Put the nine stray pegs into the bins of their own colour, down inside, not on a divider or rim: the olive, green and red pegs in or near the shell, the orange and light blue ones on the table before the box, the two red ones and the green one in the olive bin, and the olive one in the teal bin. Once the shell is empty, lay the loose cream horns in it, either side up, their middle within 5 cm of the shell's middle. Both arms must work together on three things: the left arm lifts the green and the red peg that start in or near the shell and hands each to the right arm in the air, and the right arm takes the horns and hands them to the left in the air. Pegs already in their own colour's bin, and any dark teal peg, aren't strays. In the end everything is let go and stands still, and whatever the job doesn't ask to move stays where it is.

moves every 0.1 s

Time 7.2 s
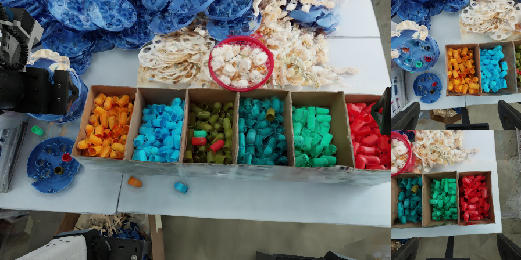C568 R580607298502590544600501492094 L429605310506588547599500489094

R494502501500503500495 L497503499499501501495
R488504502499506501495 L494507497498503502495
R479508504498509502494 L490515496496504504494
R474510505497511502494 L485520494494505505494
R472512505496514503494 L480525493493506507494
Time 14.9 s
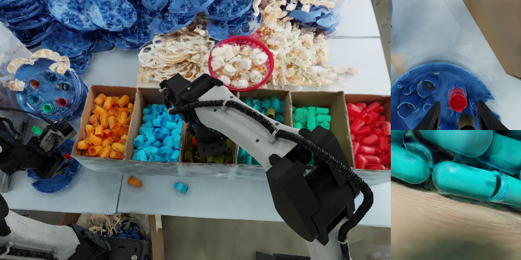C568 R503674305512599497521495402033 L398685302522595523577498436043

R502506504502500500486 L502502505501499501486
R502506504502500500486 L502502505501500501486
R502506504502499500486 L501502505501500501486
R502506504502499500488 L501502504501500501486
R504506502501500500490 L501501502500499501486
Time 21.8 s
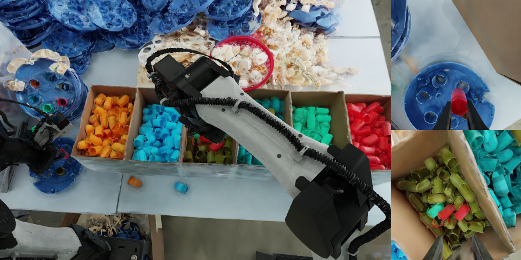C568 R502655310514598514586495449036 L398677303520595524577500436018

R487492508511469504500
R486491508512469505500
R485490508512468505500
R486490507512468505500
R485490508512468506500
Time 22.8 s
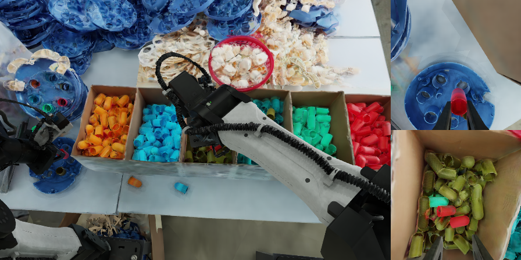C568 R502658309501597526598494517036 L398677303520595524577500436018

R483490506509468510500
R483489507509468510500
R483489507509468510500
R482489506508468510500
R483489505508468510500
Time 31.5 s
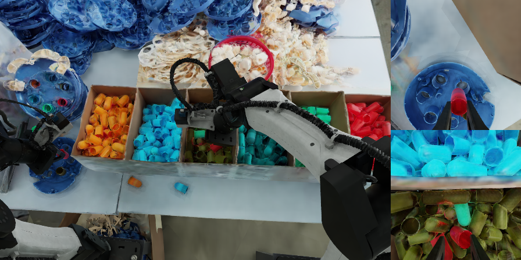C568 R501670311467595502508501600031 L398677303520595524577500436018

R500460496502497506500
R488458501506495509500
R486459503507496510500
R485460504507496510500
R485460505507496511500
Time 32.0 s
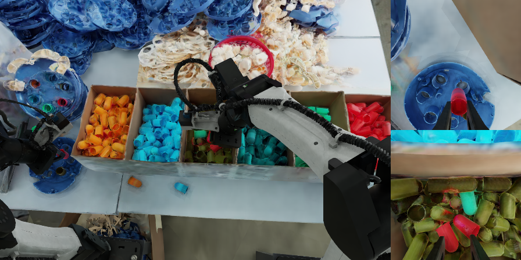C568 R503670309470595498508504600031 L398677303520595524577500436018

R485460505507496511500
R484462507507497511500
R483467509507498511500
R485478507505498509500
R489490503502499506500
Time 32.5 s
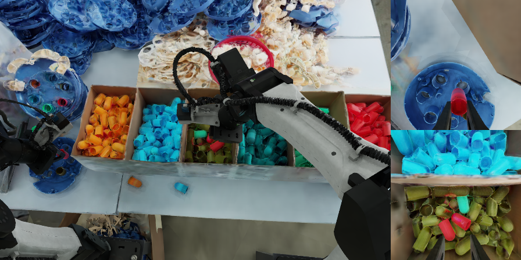C568 R501660310464593503505499600031 L398677303520595524577500436018

R493499502501499504500
R495500502
R496501502
R497501503
R498502503
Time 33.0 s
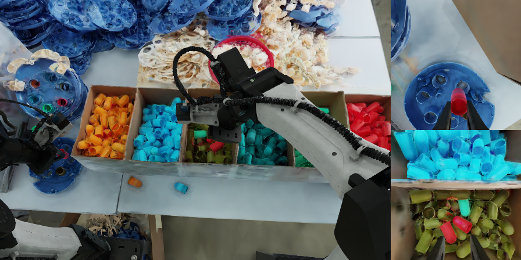C568 R500659310462592502504499600031 L398677303520595524577500436018

R499502502
R499502501
R500503500
R501503499
R502503499
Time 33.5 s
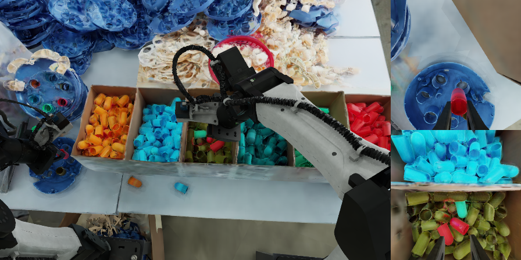C568 R499659311461592504504498600031 L398677303520595524577500436018

R502503498
R502503498
R502502500498507499500
R502500501497515499500
R503497503497522499500
R504494504498526498500
R503490504499529498500
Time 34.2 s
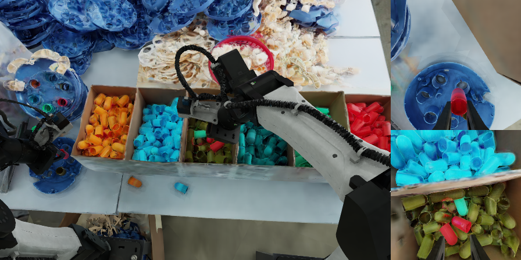C568 R500660311462592506522503597031 L398677303520595524577500436018

R502488503500530498500
R503490503500531498500
R505491504500532498500
R505492505500532498500
R505491506500532498500
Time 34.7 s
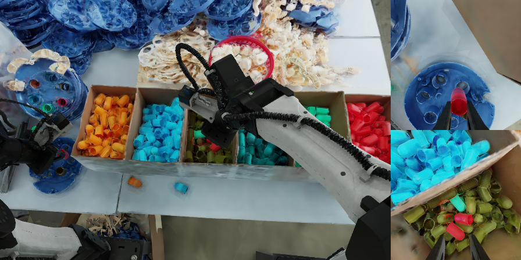C568 R500657310467593515554505584031 L398677303520595524577500436018

R505490505500532497500
R506490505500533497500
R506488504500533497500
R507486504500533497500
R508484504500533497500
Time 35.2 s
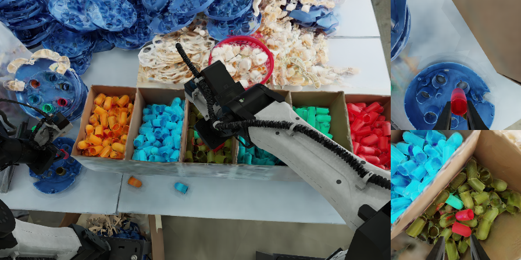C568 R500657310475595521579507560031 L398677303520595524577500436018

R508481505501533497500
R509482506501533496500
R510486506500533496500
R511492506499533495500
R512500505498533494500
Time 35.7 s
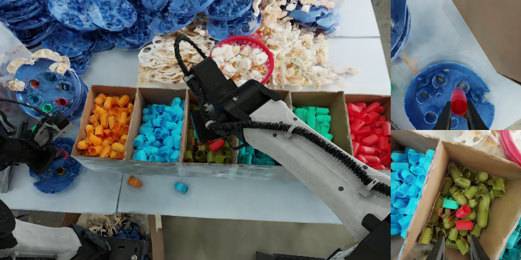C568 R500652312483595528595509529031 L398677303520595524577500436018

R511507504497532493500
R511513502496532492500
R511515502495532492500
R510514502496532492500
R510512503496530493500
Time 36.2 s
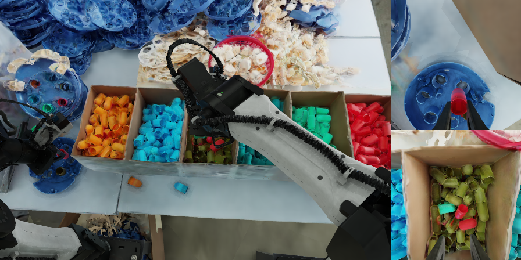C568 R501655313493596526599509493031 L398677303520595524577500436018

R509512502497528493500
R509511501497523492500
R508511502498518492500
R508512502498514492500
R508511502498510491500
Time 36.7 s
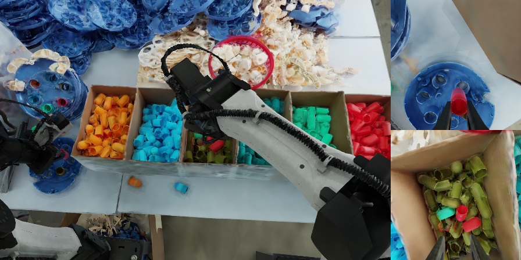C568 R501658314498597523595509471031 L398677303520595524577500436018

R508508502499507491500
R508506502499505491500
R509504501500503491500
R509504501500503491500
R509505500500502491500
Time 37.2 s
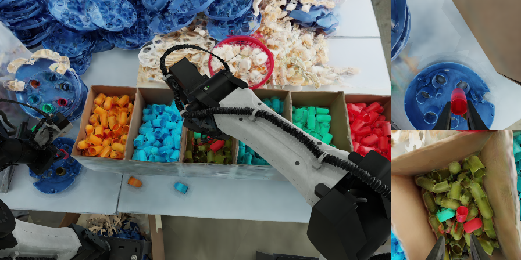C568 R501658314500597523594508467031 L398677303520595524577500436018

R509505500500502491500
R508505500500501493500
R506503500500501495500
R504500500500501497500
R502499501
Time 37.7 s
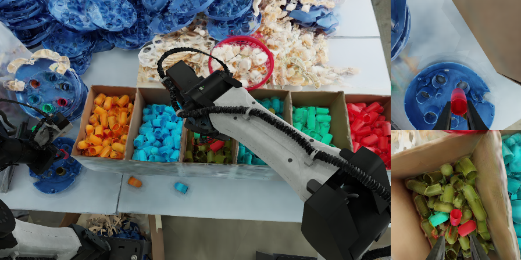C568 R503660314506597523594502466031 L398677303520595524577500436018

hold
hold
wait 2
R498505501500500501505
R496509503501500502506
R496516503
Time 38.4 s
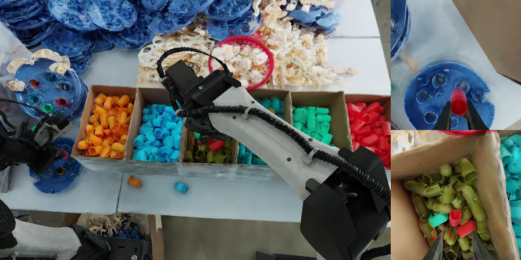C568 R503660314507597523594501466036 L398677303520595524577500436018

R495522504
R496521503
R496522503
R497520503
R497517502
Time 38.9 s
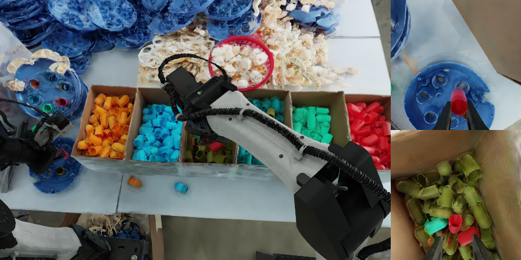C568 R503665314508597522594500466036 L398677303520595524577500436018

R498517502
R497516503501499502500
R498514503
R498514503
R499515502
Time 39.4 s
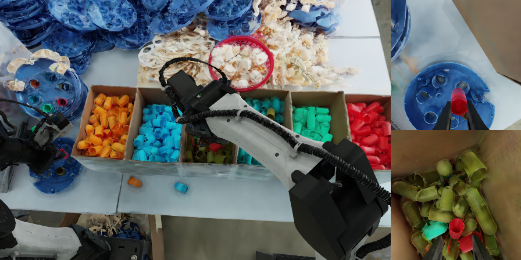C568 R503668315508597522594501466036 L398677303520595524577500436018

R500516501
R500515501
R500513501500499501500
R499511502
R500510502
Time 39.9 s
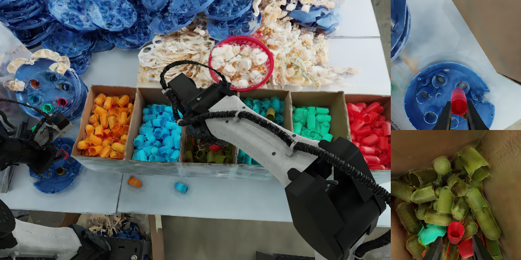C568 R503671314508597522594500466036 L398677303520595524577500436018

R500509502
R499507502
R500507501
R500507501
R500506501
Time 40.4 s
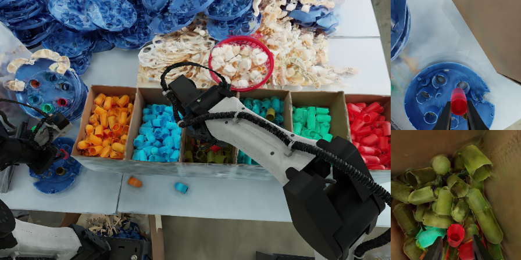C568 R503672314508597522594500466036 L398677303520595524577500436018

R499503502
R499501502
hold
R500501498
R500501498
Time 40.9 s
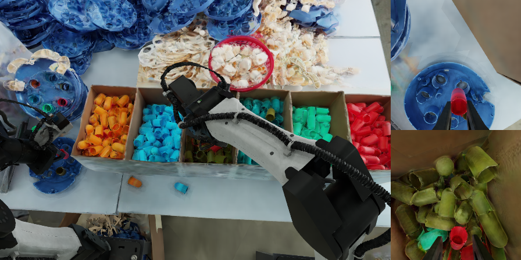C568 R502673315507597523594502467036 L398677303520595524577500436018

R500501498
R500501498
R500501498
R500501498
R500501498
hold
R501502499
R501504499
R501505499
R502505499
R503505499
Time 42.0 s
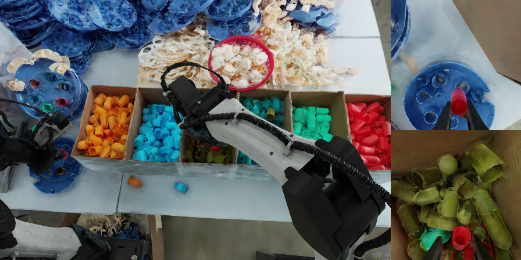C568 R501673315505597523594503467036 L398677303520595524577500436018

R504504498
R504504498
R505504498
R505504497
R505503497
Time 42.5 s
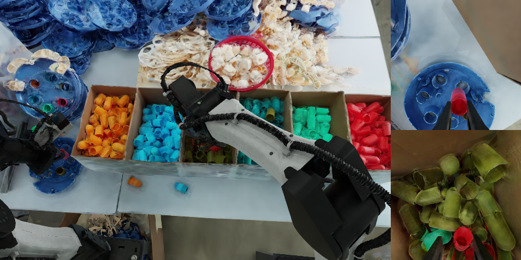C568 R501674315504597524594505467036 L398677303520595524577500436018

R505503497
R506502497499501497500
R507502497499501496500
R507502497499501497500
R507502497499501497500
R507502497499501497500
R506502497499501497500
R506501497499501497495
R506502497499500497495
R506501497499500497492
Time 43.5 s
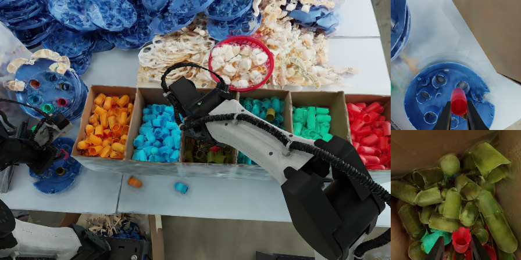C568 R501674315504597524594505467032 L398677303520595524577500436018

R505501497498500497492
R505501497498500497492
R505501497499501497492
R503501498499500498492
R500500500500500500492
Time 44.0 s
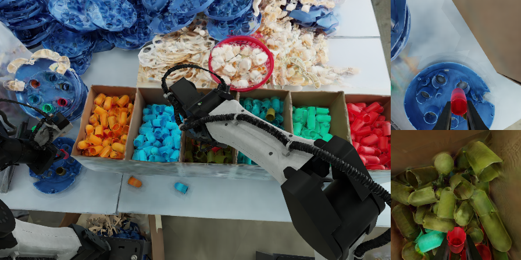C568 R502674315506597523594502467019 L398677303520595524577500436018

R500500500499500500492
R500500500500500500495
R501498499499500500495 L502491499501501499500
R501496498499500499507 L505483498503502499500
R502490496 L507469501506504499500
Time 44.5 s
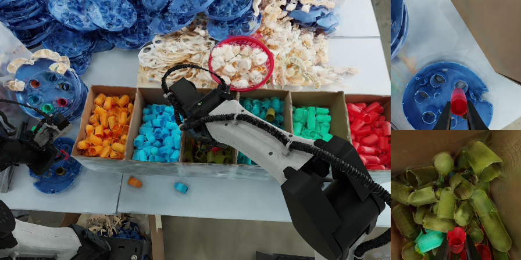C568 R502674315506597523594502467019 L399677302521595523576499435018

R503485495498500499500 L508454505511505500500
R503485495 L507456507511504500500
R503476493497500498500 L507449515515505502500
R504467491497500498500 L510445521518506502500
R507452490 L518440527521506502500
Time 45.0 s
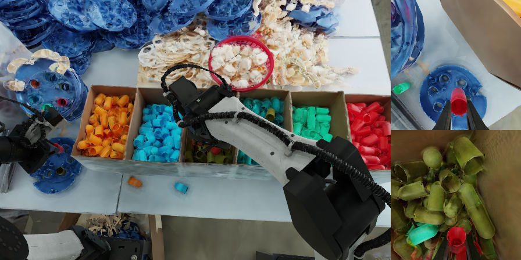C568 R504672312511598519594496467019 L401665303520593532574507433018

R505439496 L525438532523507502500
R513433498503502505500 L531446532521507501500
R516429506506504510500 L532454531520505500500
R518429511509506514500 L528458531520504500500
R520436515510509516500 L529461529520503499500
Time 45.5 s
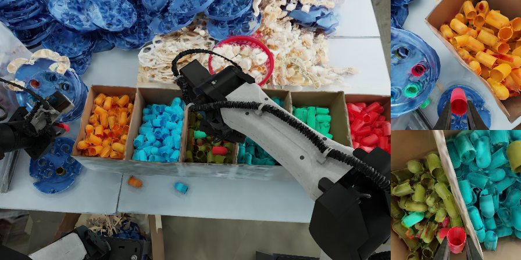C568 R512659310514598513592491463019 L410650311521586548568522430018

R528445513509511515500 L530464528520504499500
R537451512508513513500 L533468525519504498500
R526461510508509511500 L525475520515503498500
R520468508508508512500 L525475518516503497500
R519472508508508514500 L528474518517503497500
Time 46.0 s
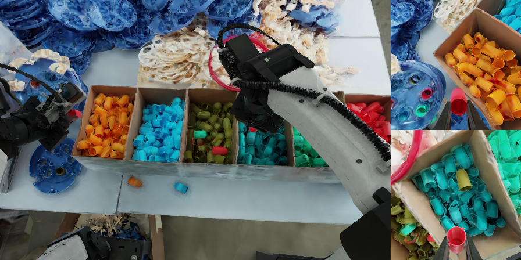C568 R529649312511599512584497447019 L421644317524578558565532431018

R524471509508510516500 L535472517518505497500
R518470511509508515500 L528472516517504497500
R516471511510507515500 L527471516517503497500
R517474510510507515500 L529471516517503496500
R523475510510509516500 L536470515518505496500
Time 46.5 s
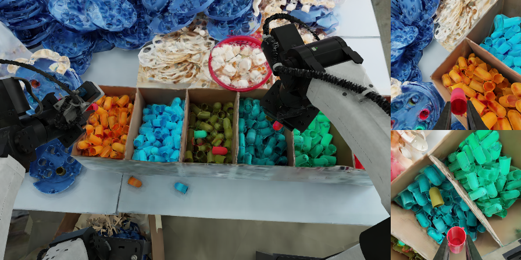C568 R544648312508599508575500433019 L432640319530570565562538431018

R517474512511507514500 L526471514516503496500
R516475512511507514500 L525471514517502496500
R517476512511507514500 L527471513517502495500
R524477512511509514500 L534470512518504495500
R517477512512506512500 L523470512516502496500
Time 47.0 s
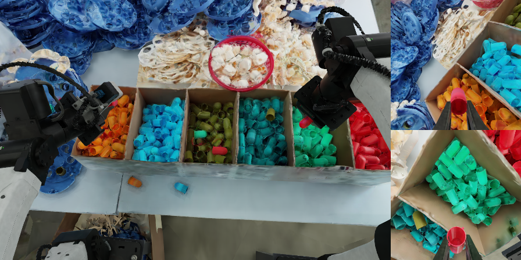C568 R560647313502600505561503421019 L444637320538562569559541430018

R516478511512505512500 L522469513516501496500
R518479511512505512500 L525469512516501495500
R525479512512507513500 L533469510517503494500
R518479513513505510500 L522470510516501495500
R517482514513504510500 L521469510516500495500
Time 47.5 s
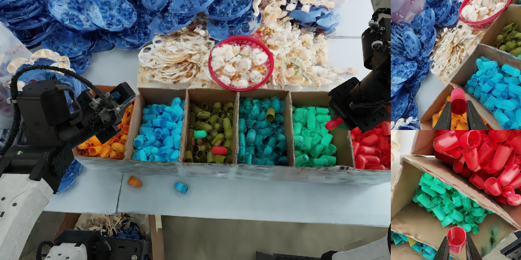C568 R573648311497600503550504413019 L454635321545555571558543430018

R519484516513504510500 L523467510516500494500
R528487516512506510500 L531466509516502492500
R524487517512505508500 L524468509515501493500
R522491519512505508500 L523467509515501492500
R524493521512505508500 L525468508515501491500
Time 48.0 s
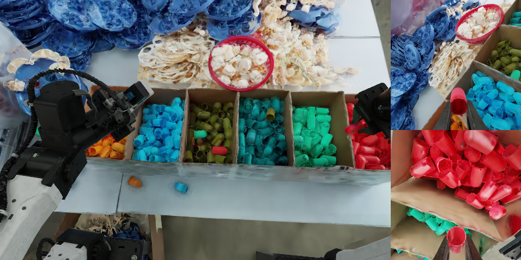C568 R584649308491600502540505409019 L463632321550549572557544430018

R530495521512507508500 L531468507515502490500
R528493522513506506500 L526470507513501491500
R519501527514504504500 L530468507513502490500
R511510532516503503500 L536469507512503488500
R508511535517503502500 L534472507511503488500
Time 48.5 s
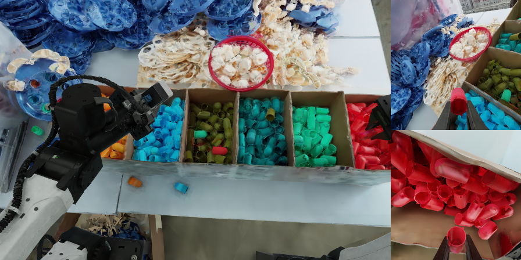C568 R594656306485599499530504405019 L476629320560540570555543428018

R504512532516502502500 L536472506510503487500
R503508530515501502500 L538470506510504485500
R502502529515501502500 L536470505510504486500
R502497529516501501517 L538469504510504485500
R503495528515501501517 L541468503509505484500
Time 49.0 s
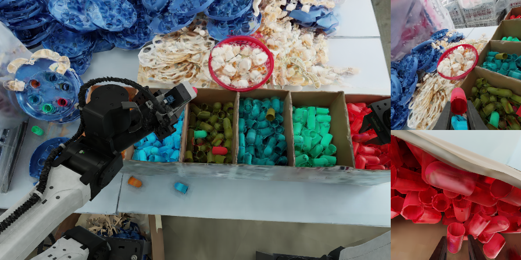C568 R594662306484599499529504404030 L490629320569533564552538424018

R503494528515501501511 L539468503509504485500
R500483528516502502507 L540468503507505484500
R496474526516504504507 L543464504508505483500
R494470525516504505500 L540462504508505483500
R486458525518506506500 L540458504508505483500
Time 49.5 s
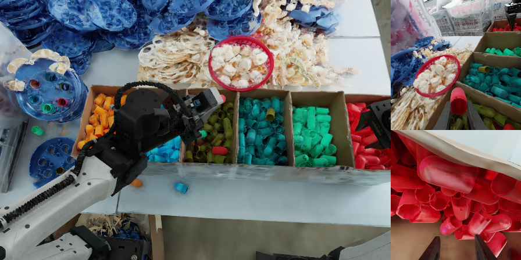C568 R593662306481598499527504404042 L503633318577531556548530417018

R480447525520507508500 L539454505508505482500
R474437525522508508500 L543455504508506482500
R478440525522506506500 L534458504508505484500
R472439525521504508500 L533460502507505485500
R466441524520503510500 L535461501506506484500
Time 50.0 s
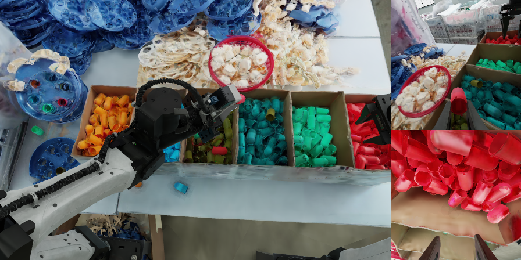C568 R588652306475597506519510402042 L514633318582527551545524414018

R461439523520502512500 L543462500505508484500
R466443521520502510500 L536463499505508485500
R465441522520501511500 L536464498505508485500
R462440522520500513500 L538465498505508485500
R457437523520499514500 L545467497504509485500
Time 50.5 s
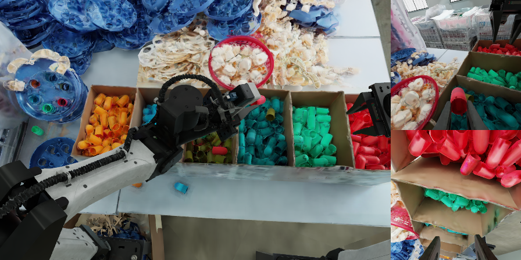C568 R576641308464593510515517403042 L526635318587524543540517410018

R463444521519499512500 L536467497505507486500
R462446520519498512500 L533467497505507487500
R463449520519497512500 L531466497506506487500
R463450521519496512500 L533467497506506488500
R465452521519497511500 L531469496506506488500
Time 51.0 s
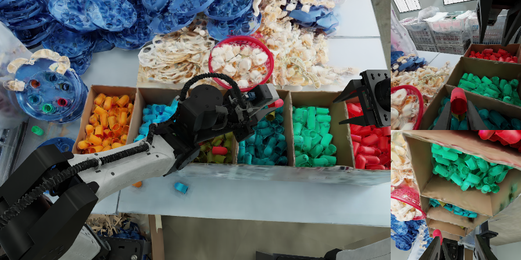C568 R567634311456589512516521404042 L534636317590522538536513408018

R470456519518498510500 L526469497506505489500
R473464518517498509500 L523468498506504489500
R476468518516497508500 L522468498507503489500
R478471518516497507500 L521468498507503489500
R479473518517497507500 L521470498507502490500
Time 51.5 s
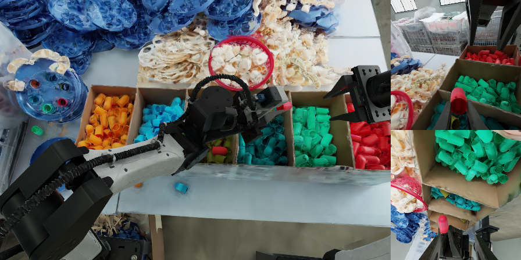C568 R561632312452587512517523404042 L539638316591522535533512406018

R479474518516497507500 L520469499507501490500
R479476519516497507500 L520469500507501490500
R480477519516497507500 L518469501507500490500
R483477519516498507500 L515468503507500490500
R485478519516499507500 L513467503507500490500
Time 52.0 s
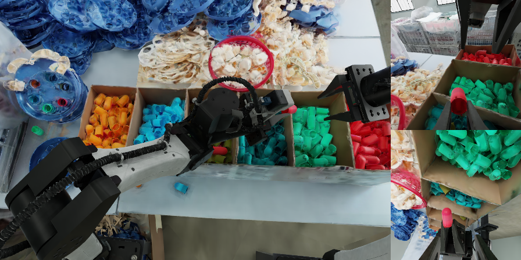C568 R558631312450586511519523405042 L542639315592522533531512406018

R486478519516499506500 L512466504507499490500
R487477519516499506500 L512467503507499490500
R487476520517499506500 L512468503507499490500
R488476520517499506500 L510471503506499491500
R489477519516499505500 L506479503504499493500
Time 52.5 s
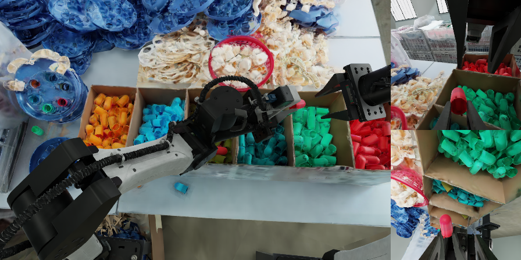C568 R557631312448585512518525405042 L545633315593516533531514406018

R492479516515499504500 L502488503503499496500
R495483513512500502500 L500495502
R498489510508500501500 L500499501
R500495506504500500500
R501499504
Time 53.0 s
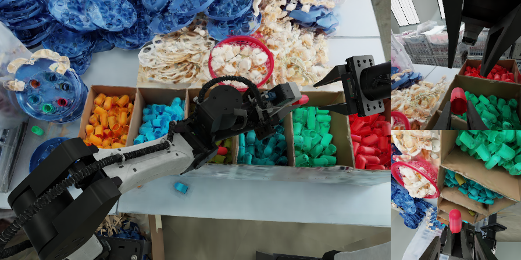C568 R555626316445581522517537409042 L545630316593512535533515407018

R501500503
hold
hold
hold
R501502500
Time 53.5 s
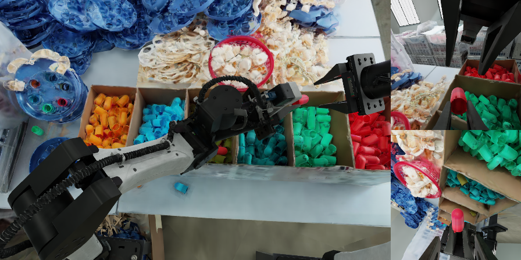C568 R555625316445580523518538409042 L545630316593512535533515407018

R501502499
R501502499
R500504501
R500506504500500500500
R498510505
R497514506
R496517505
R495520502
R495520501
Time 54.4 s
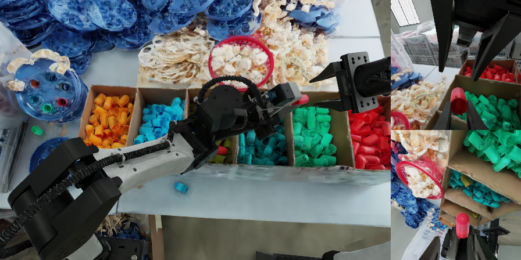C568 R553627319445580524518540410042 L545630316593512535533515407018

R496519501
R497516500
R498515500
R497516498
R497516498
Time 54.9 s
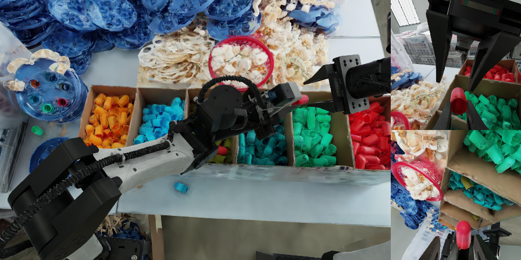C568 R551631320445580524518540410042 L545630316593512535533515407018

R497515497
R498512497
R499510496
R500509496498500499495
R501507495498500499495
